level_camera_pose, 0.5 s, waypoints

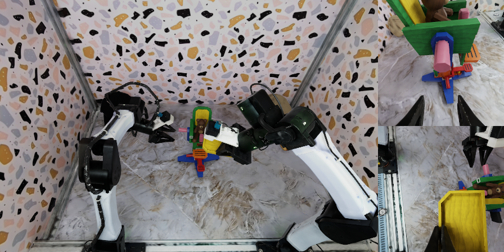R 108 518 345, -57 80 18, 16 -11 98, 3. L -55 686 539, 89 46 2, -1 6 -100, 42. Camera 867, 2 76 65, 100 -3 0
R527630336443580518516489598003 L486671385589546502499506400042

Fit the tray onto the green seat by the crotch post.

R517643340445583508504494600000 L490669384596526495495500400042
